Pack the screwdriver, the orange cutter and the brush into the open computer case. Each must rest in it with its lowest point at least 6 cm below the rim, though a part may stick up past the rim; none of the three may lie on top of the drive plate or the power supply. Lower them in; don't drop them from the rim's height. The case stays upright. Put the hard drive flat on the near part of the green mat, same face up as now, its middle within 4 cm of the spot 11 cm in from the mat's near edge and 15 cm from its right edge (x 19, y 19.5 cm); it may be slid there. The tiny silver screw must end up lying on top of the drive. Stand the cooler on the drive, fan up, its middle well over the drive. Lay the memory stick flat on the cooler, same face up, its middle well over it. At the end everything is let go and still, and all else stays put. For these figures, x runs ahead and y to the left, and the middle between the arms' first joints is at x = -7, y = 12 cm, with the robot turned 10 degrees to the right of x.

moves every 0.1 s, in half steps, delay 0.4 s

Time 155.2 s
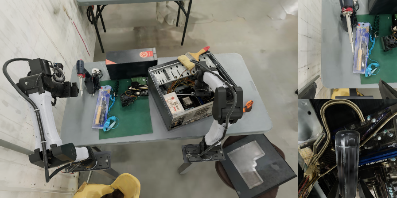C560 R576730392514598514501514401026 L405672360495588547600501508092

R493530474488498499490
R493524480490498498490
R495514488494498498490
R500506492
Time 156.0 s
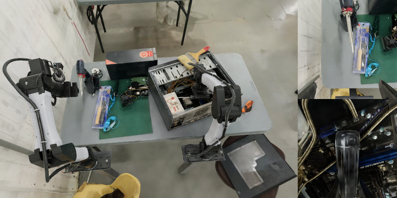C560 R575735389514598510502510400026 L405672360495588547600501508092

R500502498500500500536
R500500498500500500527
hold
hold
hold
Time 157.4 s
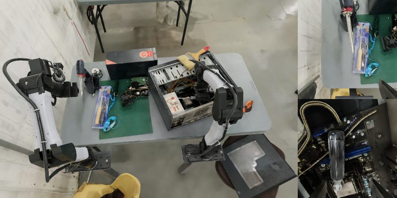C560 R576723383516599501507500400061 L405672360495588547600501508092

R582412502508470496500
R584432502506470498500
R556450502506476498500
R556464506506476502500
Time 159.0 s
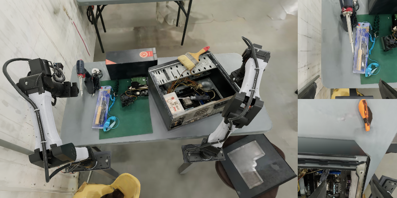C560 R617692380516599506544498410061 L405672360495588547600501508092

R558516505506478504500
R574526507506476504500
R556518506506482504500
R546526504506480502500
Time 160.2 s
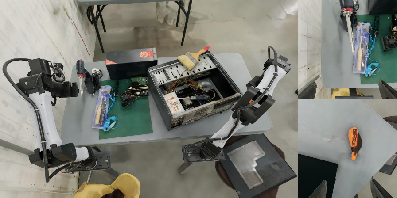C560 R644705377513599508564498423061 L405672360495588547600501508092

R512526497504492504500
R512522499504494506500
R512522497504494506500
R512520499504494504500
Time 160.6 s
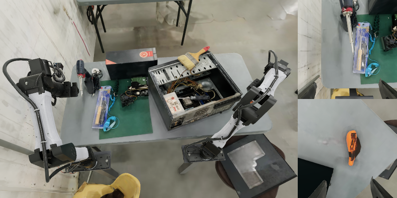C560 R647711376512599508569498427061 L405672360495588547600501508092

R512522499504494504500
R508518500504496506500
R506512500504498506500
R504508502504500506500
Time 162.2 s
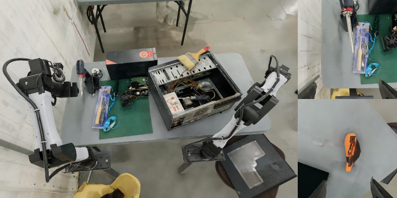C560 R650716376509599510572500430061 L405672360495588547600501508092

R514574501496508504500
R504560496496506504500
R502554494494508504500
R502546498498508502500
R504550498498508502500
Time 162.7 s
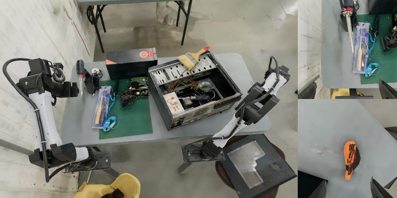C560 R653721378512599512571500430061 L405672360495588547600501508092

R498542492494508506500
R496536492494506506500
R498530494496506502500
R500528496
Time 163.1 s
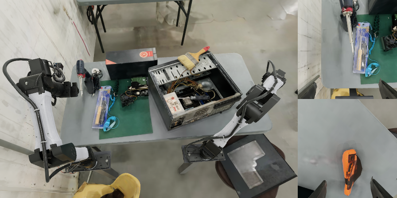C560 R655729380512598512571500429061 L405672360495588547600501508092

R496528492496506502500
R494524490496506504500
R494524490496506504500
R496524492496506502500
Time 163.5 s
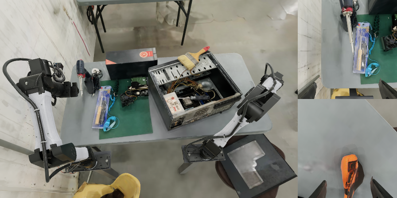C560 R656734380511599512570500429061 L405672360495588547600501508092

R496528492496506502500
R494524492496506502500
R494518490496504502500
R494512490496504502500
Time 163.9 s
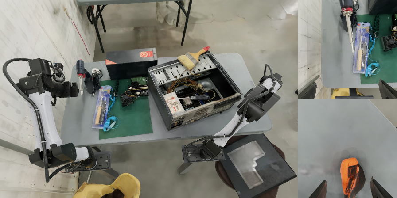C560 R656736380511599511570500429061 L405672360495588547600501508092

R494510490496504502500
R494510490496504502500
R494510490496504502500
R496508492
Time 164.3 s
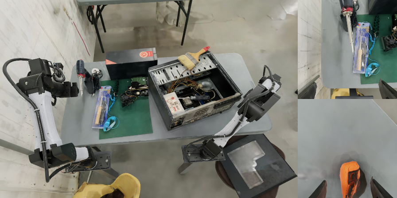C560 R656739380511599511570500428061 L405672360495588547600501508092

R498504496
hold
hold
hold
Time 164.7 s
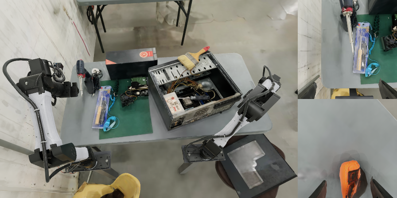C560 R655739380510599511569501428061 L405672360495588547600501508092

R498502498500500500460
R498500498500500500460
R500500500500500500460
R500498500500500500464
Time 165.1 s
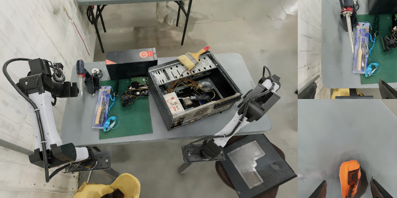C560 R655740380510599511569501427061 L405672360495588547600501508092

R500498502500500500464
R500498502500500500464
R496484500
R494468498
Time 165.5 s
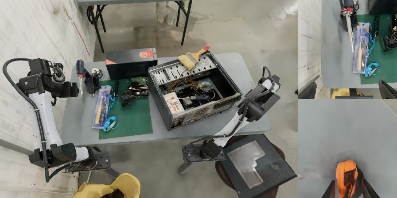C560 R655740379510599510568500427037 L405672360495588547600501508092

R492438498
R490410498
R500372508510502492490
R513340517515506485490
R521360525517504481490
R521360523517506481490
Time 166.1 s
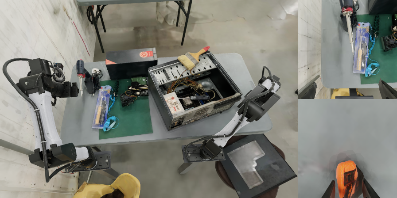C560 R651739375503600503568500427037 L405672360495588547600501508092

R513362513511508485490
R515348513511510485490
R523342517513512483490
R521388517511510485490
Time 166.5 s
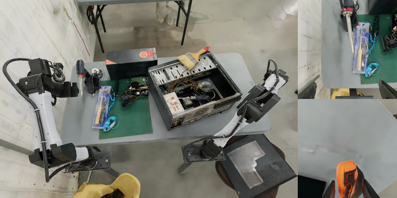C560 R652723376505600505566501425037 L405672360495588547600501508092

R517446515510506490490
R508486508502504496490
R504492504
R506486506
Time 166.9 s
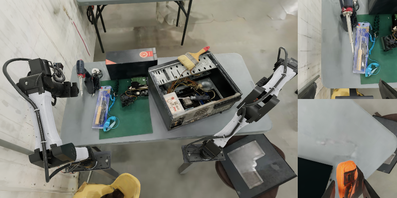C560 R652703376507599507562501422037 L405672360495588547600501508092

R506478508504500494490
R504480506504498494490
R502490504
R500496502
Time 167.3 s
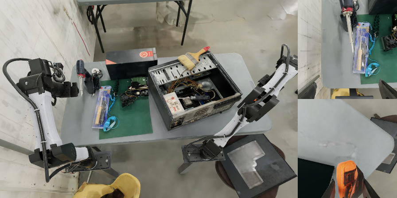C560 R653702377508599507561501420037 L405672360495588547600501508092

R500496502
R500496502
R498496502
R498496502
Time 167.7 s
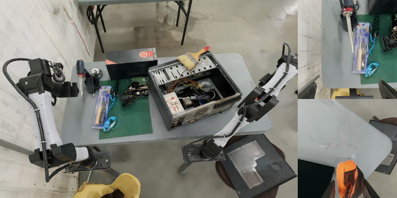C560 R654700377510599508560501420037 L405672360495588547600501508092

R498496502
R498496502
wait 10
R486486497502502498490
R470474495502504496490
R446456490502508494490
R429446489504512494490
R423452489502516496490
R421462487500518498490
R423474489498518498490
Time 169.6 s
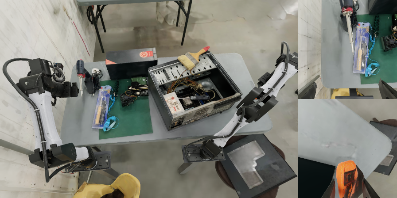C560 R651697377512599510562500421037 L405672360495588547600501508092

R447490488496516500490
R446500492496516500490
R438510495496518500490
R422512499496516500490
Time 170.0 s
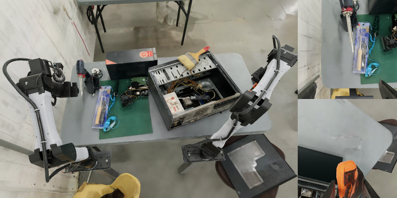C560 R638686377518598513560500420037 L405672360495588547600501508092

R446506498498516500490
R452514502498518500490
R446526504496518500490
R428536509496516500490
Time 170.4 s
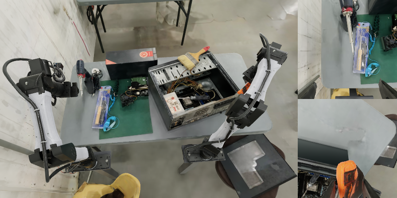C560 R626685377519597512558498419037 L405672360495588547600501508092

R450528506496514500490
R452526504496516500490
R448528506496516498490
R430534509496516500490
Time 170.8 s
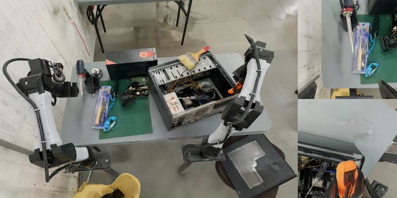C560 R615686379520597512557498418037 L405672360495588547600501508092

R452528506498516500490
R454530502498518500490
R448536502498518498490
R432542503496518498490
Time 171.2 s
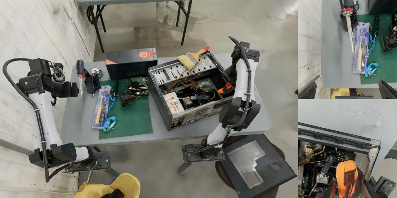C560 R604689381520597511556498417037 L405672360495588547600501508092

R454534502496518500490
R460540498496520500490
R456550496496522500490
R440560491494520500490
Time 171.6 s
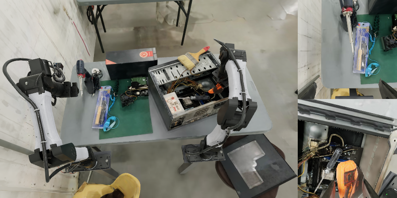C560 R593693383520597511554498416037 L405672360495588547600501508092

R458546492496520500490
R463548488496522500490
R461556484498524502490
R451568478496526504490
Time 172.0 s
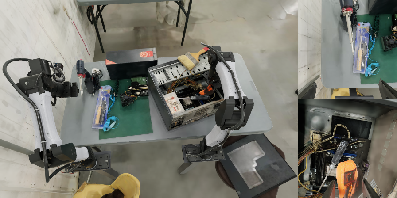C560 R583698383520598510551498414037 L405672360495588547600501508092

R465552480496522502490
R465552478496524504490
R459560478496524504490
R451572472494526506490
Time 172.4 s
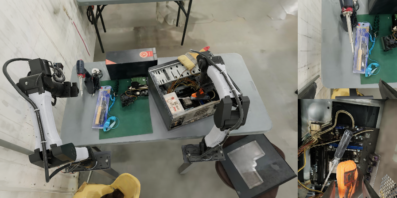C560 R574706382519598509546499411037 L405672360495588547600501508092

R465556476494522506490
R473560477492522504490
R479562483494520502490
R479568479492516502490
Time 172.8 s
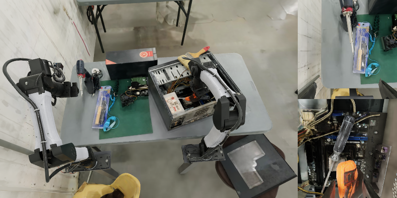C560 R566715380518598508539500408037 L405672360495588547600501508092

R489554480490514500490
R495552482488512501490
R497552486490510498490
R499556484488508499490
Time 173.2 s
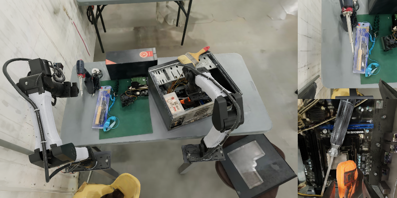C560 R561722378516598509533503406037 L405672360495588547600501508092

R501554482486506499490
R503548484486506499490
R503546484488506497490
R503546486488506497490
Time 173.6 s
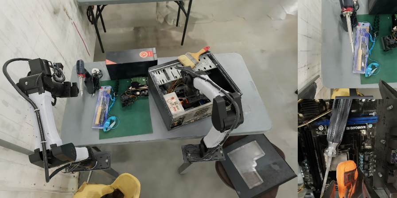C560 R560726378515598509531504405037 L405672360495588547600501508092

R503546484488506497490
R505546484488506497490
R505540484488506497490
R505534484488506497490
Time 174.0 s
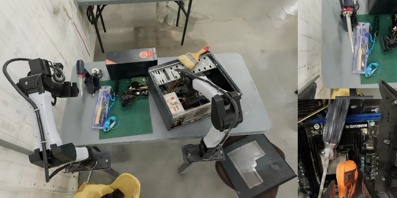C560 R560729378514599509530504405037 L405672360495588547600501508092

R505530486488506497490
R505530486488506497490
R505530486488504497490
R505528486488504497490
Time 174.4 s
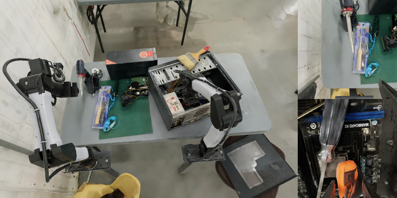C560 R560731378515599509530504405037 L405672360495588547600501508092

R505522488492504498490
R504512492494504498490
R502506496
hold
hold
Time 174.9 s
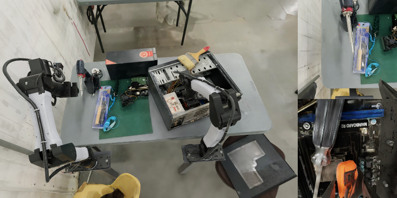C560 R560734377516599505529500404037 L405672360495588547600501508092

hold
R500500500500500500516
R500500502500500500516
R500500500500500500514
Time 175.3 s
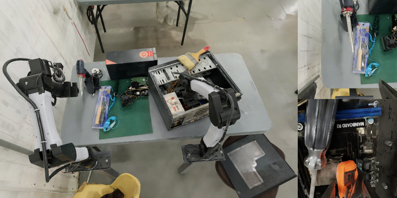C560 R560735376516599503528499404037 L405672360495588547600501508092

hold
hold
hold
R500470502
R500442502
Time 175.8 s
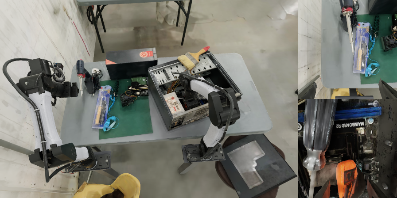C560 R560735376516599503528498404051 L405672360495588547600501508092

R509404534512492495500
R517378563522486489500
R530364581527478481500
R540362582529474475500
R546370588527472471500
R548380594523472467500
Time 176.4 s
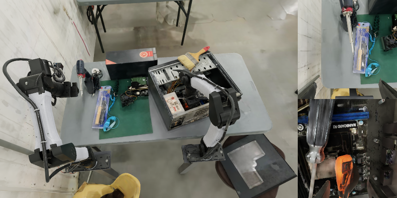C560 R561728376518598500529494404051 L405672360495588547600501508092

R544410594518474465500
R540438588514474465500
R538450582510476466500
R531462557507482474500
